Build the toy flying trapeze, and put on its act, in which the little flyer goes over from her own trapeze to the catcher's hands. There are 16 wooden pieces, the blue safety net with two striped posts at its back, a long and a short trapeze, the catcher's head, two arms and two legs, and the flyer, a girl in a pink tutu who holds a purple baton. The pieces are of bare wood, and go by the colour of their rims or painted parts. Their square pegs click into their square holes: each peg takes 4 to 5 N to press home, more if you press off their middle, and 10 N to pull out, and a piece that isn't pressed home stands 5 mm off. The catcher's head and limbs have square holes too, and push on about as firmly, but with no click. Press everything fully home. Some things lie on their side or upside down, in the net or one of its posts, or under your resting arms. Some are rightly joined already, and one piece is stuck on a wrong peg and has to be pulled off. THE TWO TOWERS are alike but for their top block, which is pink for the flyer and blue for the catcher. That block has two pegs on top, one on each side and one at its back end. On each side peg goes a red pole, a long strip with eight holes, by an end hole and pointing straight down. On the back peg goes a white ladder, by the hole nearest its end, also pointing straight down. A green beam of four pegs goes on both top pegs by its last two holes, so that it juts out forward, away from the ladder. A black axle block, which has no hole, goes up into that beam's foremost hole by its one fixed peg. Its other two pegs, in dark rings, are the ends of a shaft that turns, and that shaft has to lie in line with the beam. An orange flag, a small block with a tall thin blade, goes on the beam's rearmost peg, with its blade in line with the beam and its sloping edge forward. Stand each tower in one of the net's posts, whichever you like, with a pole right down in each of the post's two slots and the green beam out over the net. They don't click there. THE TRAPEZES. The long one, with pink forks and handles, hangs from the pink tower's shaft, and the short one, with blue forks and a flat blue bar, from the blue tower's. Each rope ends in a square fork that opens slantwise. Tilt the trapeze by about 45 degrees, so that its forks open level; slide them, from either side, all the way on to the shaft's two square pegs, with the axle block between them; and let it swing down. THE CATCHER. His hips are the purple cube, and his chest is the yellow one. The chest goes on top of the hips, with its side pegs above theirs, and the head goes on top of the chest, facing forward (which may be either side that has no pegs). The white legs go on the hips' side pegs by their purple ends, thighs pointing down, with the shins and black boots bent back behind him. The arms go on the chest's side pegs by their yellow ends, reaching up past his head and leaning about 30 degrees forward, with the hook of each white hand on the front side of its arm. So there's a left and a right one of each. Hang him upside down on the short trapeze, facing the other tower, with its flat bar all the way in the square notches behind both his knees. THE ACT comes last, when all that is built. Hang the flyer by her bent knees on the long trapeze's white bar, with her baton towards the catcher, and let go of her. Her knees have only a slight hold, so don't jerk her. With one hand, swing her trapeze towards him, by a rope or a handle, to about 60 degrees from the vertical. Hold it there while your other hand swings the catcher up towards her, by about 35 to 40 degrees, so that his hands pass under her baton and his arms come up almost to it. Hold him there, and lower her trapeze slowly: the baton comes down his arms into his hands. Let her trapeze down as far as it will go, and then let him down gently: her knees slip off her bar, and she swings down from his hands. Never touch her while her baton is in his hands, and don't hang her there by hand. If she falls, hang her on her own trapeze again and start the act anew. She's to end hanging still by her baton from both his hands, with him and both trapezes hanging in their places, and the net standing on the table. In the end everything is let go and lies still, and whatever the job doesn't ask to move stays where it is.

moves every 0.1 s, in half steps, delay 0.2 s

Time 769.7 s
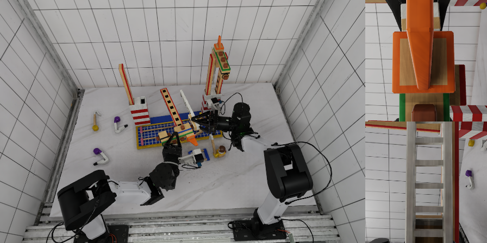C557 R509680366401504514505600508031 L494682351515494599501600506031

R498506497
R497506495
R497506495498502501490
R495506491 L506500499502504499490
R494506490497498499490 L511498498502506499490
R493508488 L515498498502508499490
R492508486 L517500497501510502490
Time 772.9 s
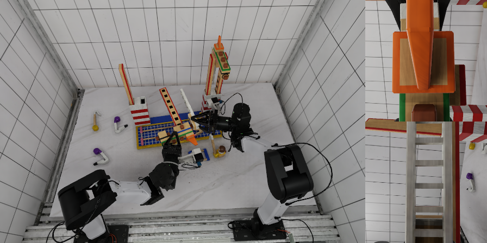C557 R509679367401504516505600509031 L494681352514493599503600507031

R490524492490496499490 L519478493505512492490
R490526492490496499490 L519474493506512491490
R490528492490496499490 L519472493506512491490
R490530492490496499490 L519470493505512490490
R490530492489496497490 L521468492507512489490
R490532492489496497490 L521468492507512489490
R489530493489496497490 L519468493507512489490
R488526491490494499490 L522478494505512492490
R485520488493492500490 L524488493503512498490
R487520487493492500490 L524488493503512498490
R484516486494492501490 L524494493501514502490
R483512484496490500490 L526500493500514504490
R485512483496490500490 L526500493500514504490
R485514483496490500490 L526500493500514504490
R483514484496490500490 L526500493500514504490
R487514487496492500490 L520502495499510503490
R489514490496494500490 L514502496499508503490
R490514492496494500490 L512502497499506503490
R492512495496496500490 L506502499499504503490
R495512499496498500490 L502504499499500503490
R495512499
R495512499
R495512499
R495512499
R495512499
R496512498
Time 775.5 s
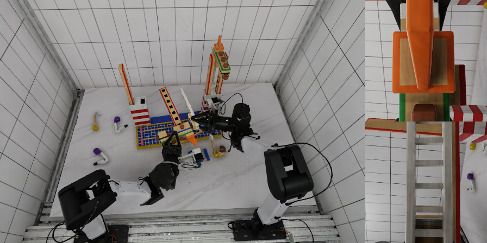C557 R509679367401503516505600508031 L494682352514493599503600507031

R495508496
R495506496
R497506495
R497506495
R497506495
R497506495
R497506495
R497504495
R495504496
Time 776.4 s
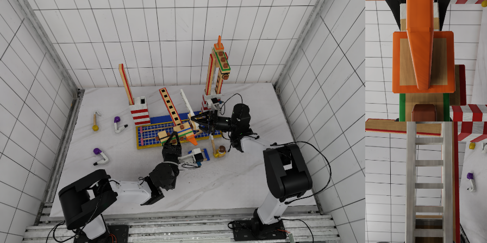C557 R509680367401503516504600507031 L493682352514493599501600507031

R495504496
R496502498
R496502498
R491504494498496501490 L506496499500504500490
R488506491499494503490 L512496497500508500490
R488508491498494501490 L514490496501508497490
R488508488498494501490 L517484494503510493490
R489506490 L517478494504512491490
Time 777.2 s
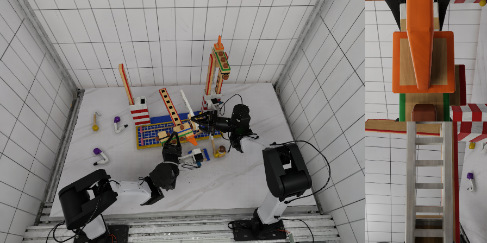C557 R509681367401503516504600507031 L493683352514494599500600506031

R489506490497496499490 L517474494505512490490
R489508490497496499490 L519470493506512487490
R489510490495496499490 L519466493508512486490
R490510492495496499490 L519464493508512486490
R490512492495496499490 L519462493508512483490
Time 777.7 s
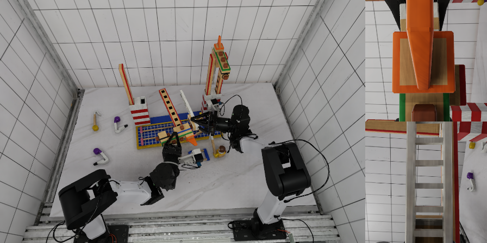C557 R509681367401502516503600507031 L493683352513494599500600506031

R490514492495496499490 L519458493508512483490
R490514492493496497490 L519456493510512482490
R490514492493496497490 L519456493510512482490
R490514492493496497490 L519456493510512482490
R488508488496494498490 L521466492508514486490
R487504487497494499490 L522476494505514490490
R487504487497494499490 L522478494505514492490
R486500485499492498490 L524484493503514493490
R485496483500490500490 L524490493502514496490
R485496483500490500490 L525490494502514496490
R485496483500490500490 L525490494502514496490
R485496483500490500490 L524490493502514496490
R487496487500492500490 L518490496502512496490
R489496490500494500490 L512490497502508496490
R490496492 L511490495502508496490
R494496494500496500490 L506492499502504496490
R496496498500498500490 L500492500501502497490
R496496498 L500492500
R495496496 L502492499
R496496498 L502492499
R496496498 L502492499
R496496498 L502492499
R496496498 L500492500
R496496498 L502492499
R496496498 L502492499
R496496498 L502492499
R496496498 L502492499
R496496498 L502492499
R496496498 L502494499
R496496498 L502494499
R497498499 L503494501
L503496501
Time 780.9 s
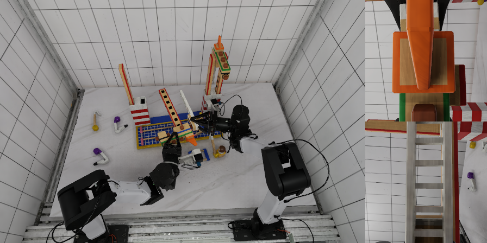C557 R509681367401502515503600507031 L493682352514495599499600506031

L503496501
L503496501
L503496501
L503496501
L503496501
L503496501
L503496501
L503496501
L503496501
R500500500 L503496501
R503500501 L503496501
R507500503 L503496501
R508500502 L503496501
R509500504 L503496501
R509500504 L503496501
R509500504 L503496501
R509500504 L503496501
R508500502
R508500502
R507500503
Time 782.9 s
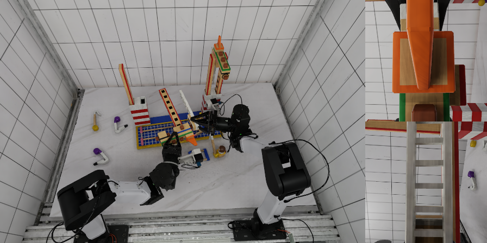C557 R509681367401502514503600506031 L494682352514494599500600506031

R505500504
R505500504
R505500504
R505500504
R505500504
R505502504
R505500504
R503500505
R503500505
R506504506502506499490
R510508508503508501490
R509508506503508501490
R509508506503508501490
R506506506500504500490
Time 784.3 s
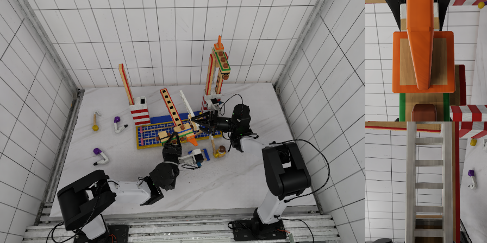C557 R509680367401502513503600507031 L494682352515494599501600506031

R502504503
R502504503
R503504505
R503504505
R503504505
R503504505
R503504505
R503504505
R502504503
R502506503
R501504502
R501504502
R501504502
R502504503
R504506502
R507510503501502497490
R505510501
R505510501
R504504502499502498490 L497504499
R502502503 L497502499
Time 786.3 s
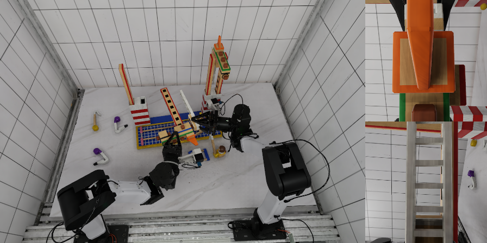C557 R509681366401502513503600508031 L494682352516494599501600506031

R504500507 L493502500
R505500509 L493502500
R505498509 L493502500
R505498509 L493502500
R505498509 L493502500
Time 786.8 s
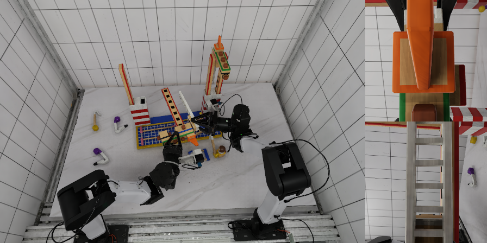C557 R509681366401503512503600507031 L495682352517494598500600506031

R505498509 L493502500
R505498509 L493502500
R505498509 L493502500
R505498509 L493502500
R505498509 L493500500
R504498507 L493500500
R504498507 L493500500
R504498507 L493500500
R501498506 L493500500
R500498504 L493500500
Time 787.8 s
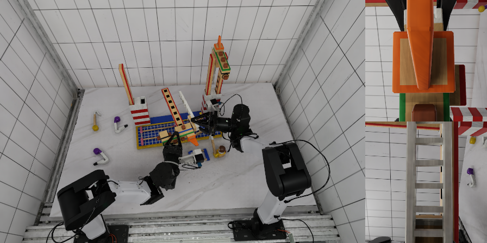C557 R509681366401503512504600507031 L495682352517494598500600506031

R497498502500502500490 L493500500
R496500500 L495500499
R495500499 L496500500
R495500499
R485500483500492500490 L517498494502510499490
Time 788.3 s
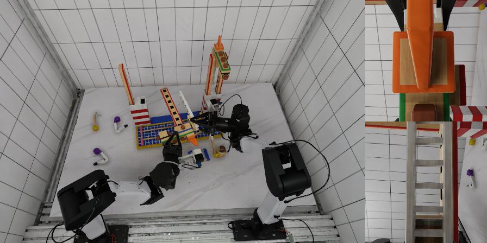C557 R508681366401503514504600507031 L494682352515494599500600506031

R475502471498486501490 L537496487503520501490
R469502460498480501490 L556494480503530501490
R463502450498474501490 L573494474504538500490
R466502453498476501490 L573494474504538500490
R467502454498478501490 L571494475504538500490
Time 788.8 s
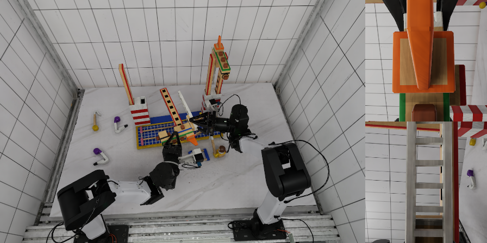C557 R507681366401503514504600507031 L494682352515494599500600506031

R467502454498478501490 L571494475504538500490
R468502456498478501490 L571494475504538500490
R474502465498482501490 L557496482503530501490
R481502472498486501490 L544496485503524501490
R484502477498488501490 L535498488502518499490
R486502481498490501490 L527498491502514499490
R486502481498490501490 L527498491502514499490
R490502483498490501490 L522498494502512499490
R492502486498492501490 L516500495502508499490
R494502490498494501490 L511500495502506499490
R496502493 L505500497502502499490
R498502497500498500490 L499502498502500499490
L499502498
hold
R498502497
R498502497
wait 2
R500502496
R500502496
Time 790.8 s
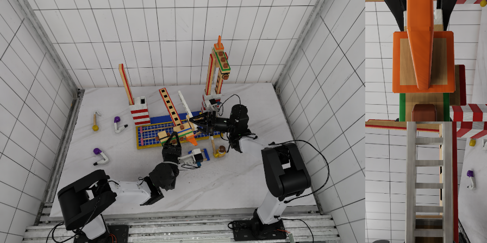C557 R507681366401503514504600507031 L493682352514493599500600507031

R500502496
R500502496
R500502496
R500500496
R500502496
R500502496
R484502482497490499490 L526494493501514497490
R469502468496484500490 L550486486503526493490
R457504453496478500490 L573480477505538492490
R452504440493472500490 L595472468505550490490
R457506444493474500490 L592474470507550493490
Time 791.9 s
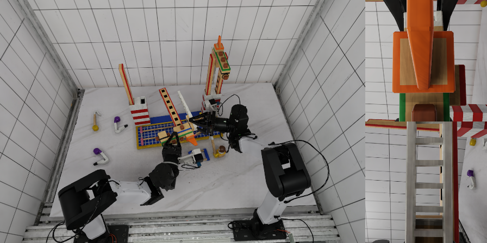C557 R506681365401503513504600507031 L494682351514493599502600507031

R459506445496474500490 L592474470507548496490
R459508445496474500490 L592474470507548496490
R459508445496474500490 L589472469508548498490
R458506439497470499490 L597480467507552503490
R458506434500468500490 L602488464505554509490
R458506434500468500490 L602488464505554509490
R458506434500468500490 L602488464505554509490
R459506448500474500490 L590488471504548507490
R462506460499482498490 L577488476504540507490
R462506460499482498490 L579488475504540507490
R462506460499482498490 L580488477504540507490
R460506454502478499490 L585498474504544514490
R459504448504476500490 L593508471502548522490
R459504448504476500490 L592508470502548522490
R460504450504476500490 L590508471501546521490
R459506448500474500490 L590490471504548507490
R459508445496474500490 L589472469507548496490
R459508445496474500490 L589472469507548496490
R459508445496474500490 L589474469508548498490
R468506459497480499490 L573480477506538499490
R474506469497484499490 L558484483504530500490
R478506476499488498490 L547488488504524502490
R482506483499492498490 L537490491502520503490
R482506483500492500490 L537490491502520503490
R484504486500494500490 L529492494502516503490
R489504490 L523494495502512503490
R491504494502496499490 L518496496500510504490
R493504497502498499490 L512498497500506504490
R496504500502500499490 L507498500499504505490
R498504504502502499490 L501500502500500507490
R499504503 L501500502500500507490
R499504503 L501500502499500505490
R499504503 L501500502499500505490
R498504501 L501500502500500507490
R499504503 L501500502500500507490
R499504503 L501500502499500505490
R498504501 L501500502499500505490
R499504503 L501500502499500505490
R498504501 L501500502500500507490
R499504503 L501500502500500507490
R499504503 L501500502499500505490
R499504503 L501500502499500505490
R499504503 L501500502499500505490
R499504503 L501500502499500505490
R485502488502494499490 L526502493499512510490
R474502473500486500490 L551502488501526513490
R463502459500480500490 L575504477502538518490
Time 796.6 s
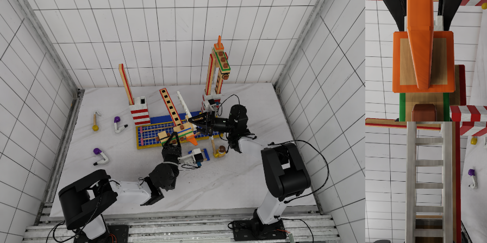C557 R506681365401503513504600507031 L494682351514493599503600506031

R455504445500474500490 L598504468503550520490
R456504447500474500490 L596504469503550520490
R457504449500476500490 L594504470503548520490
R457504449500476500490 L594504470502548518490
R457502449498476501490 L594504470502548518490
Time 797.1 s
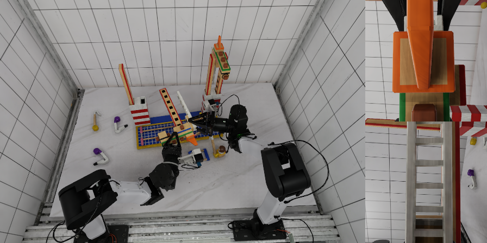C557 R506681366401503513504600507031 L494682351514493599502600507031

R457504453496478500490 L588492472504546510490
R458504458493480500490 L583478475506544499490
R458504458493480500490 L583480475506544499490
R458504458493480500490 L585480474505544501490
R456504443494472501490 L599486466506552506490
R453504428496464500490 L613494459505560511490
R453504428496464500490 L613494459505560511490
R453504428496464500490 L613494459505560511490
R454506432491466501490 L607476460507558500490
R454506437488468500490 L601460462510556489490
R454506437488468500490 L601460462510556489490
R456506436488468500490 L602460464510556489490
R456506443496472500490 L599484466506552506490
R457504449500476500490 L594506470502548522490
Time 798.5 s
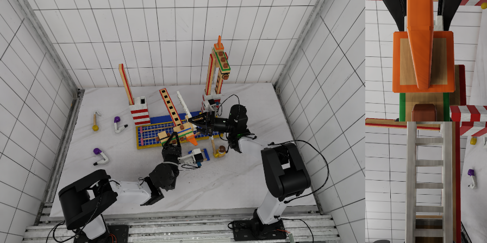C557 R506681365401503513504600506031 L494682351514493599504600506031

R457504449500476500490 L594506470504548521490
R457504449500476500490 L594504470504548521490
R466502460500480500490 L575502477503538517490
R472502470498486501490 L560502482501530513490
R476502477498488501490 L548502487502524511490
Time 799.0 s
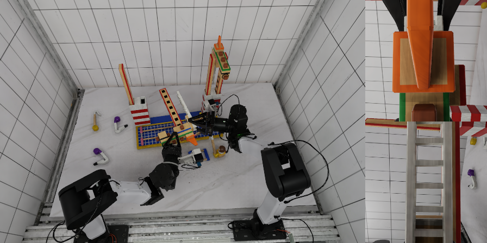C557 R506681366401503513504600507031 L494682351514493599503600507031

R481500481498490501490 L539502490501520509490
R481500481498490501490 L539500490501520509490
R484500486498494501490 L531500493500516507490
R487500489 L525500494500512507490
R490500492498496501490 L520500497500510507490
R491498494 L513500499499506505490
R496498498498498501490 L509500499500504504490
R497498499 L503500501499502503490
R498498501498500501490 L501500502
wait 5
R485500488500494500490 L526502493500512507490
R475502475502488499490 L551504488500524512490
R465502463502482499490 L572506480500536516490
R457504449503476501490 L594510470501548521490
R457502449503476501490 L593508471501548521490
R459502452503478501490 L593508471502546518490
R459502452503478501490 L593508471502546518490
R459502452503478501490 L593508471502546518490
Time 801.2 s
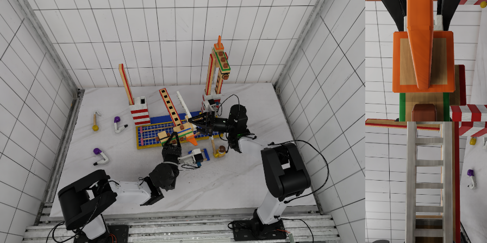C557 R506681366401503513504600507031 L493682351514494599502600506031

R460504457500480500490 L587492473504544507490
R461506458496482500490 L583476475507542496490
R461506458496482500490 L583478475507542496490
R461506458496482500490 L583478475507542496490
R458504443498472501490 L600490467506552506490
R455504427500462500490 L617502457503562517490
R455504427500462500490 L615502458503562517490
R453504428500464500490 L615502458505560516490
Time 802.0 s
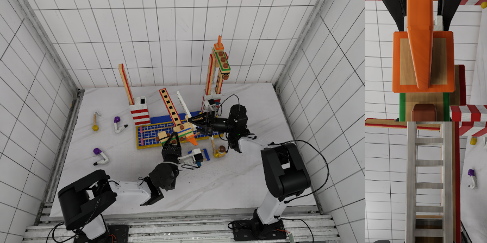C557 R506681366401503513504600506031 L493682351514493599503600506031

R455506429496464500490 L612480460508560502490
R456508431491466501490 L607460460511558487490
R456508431493466500490 L607460460511558487490
R457508433493466500490 L607462460512558488490
R457508437497468499490 L604474462509554499490
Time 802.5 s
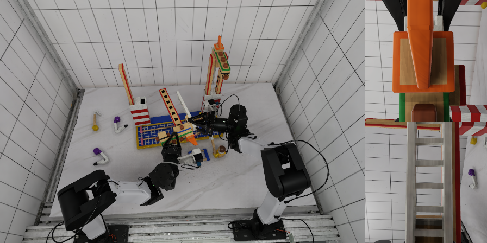C557 R506681365401503513504600506031 L493682351514493599504600506031

R458508443500472500490 L600488467507552507490
R459506448502474499490 L596500469505548516490
R460506454506478499490 L593512471503546524490
R460506454506478499490 L593510471502546522490
R459504452504478500490 L593510471501546521490
R468504463502482499490 L574508478500536516490
R476504472502486499490 L561506484500530512490
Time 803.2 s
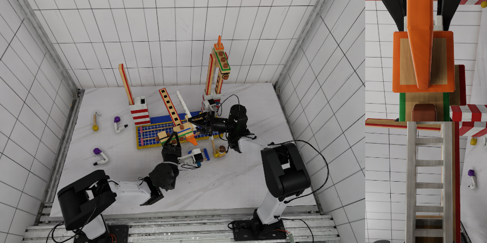C557 R506681366401503513504600507031 L493682351514493599502600506031

R479502478502490499490 L549506489502524511490
R483502484502492499490 L540504492501520509490
R483502484502492499490 L540504492501518509490
R487502487502492499490 L534502494501516506490
R488500488502494499490 L527502495500512504490
R492500491 L521502496500510504490
R495500496500496500490 L515502498500506504490
R497500499500498500490 L509500499499504503490
R501500502 L503500501501500502490
R501500502500500500490
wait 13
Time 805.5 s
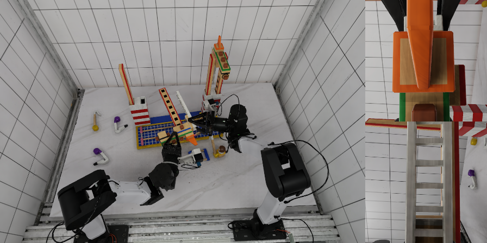C557 R506681366401503513504600507031 L493682351514493599502600507031

R515502512501506497490 L486504504497494499490
R530500526502512496490 L471506506497486499490
R527500526505514497490 L472514508496486505490
R525500522507512496490 L474520507494486513490
R525500522507514496490 L473520505494486513490
R522500521505512497490 L473520505493486511490
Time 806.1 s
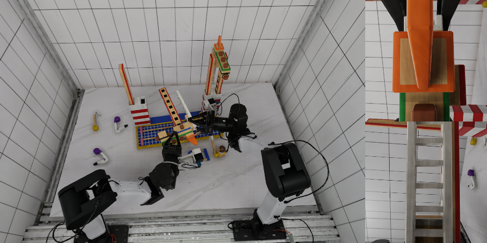C557 R506680366401504513505600508031 L494682352514493599502600507031

R526500527505516497490 L465512507496482505490
R529500532503520498490 L460504508497480499490
R528500530503520498490 L460504508497480499490
R528500530503518498490 L460504508497480499490
R525500525501514497490 L465498505499484494490
R522502517499510498490 L472490503500488488490
R522502517499510498490 L472490503502488487490
R522502517499512498490 L472490503500488488490
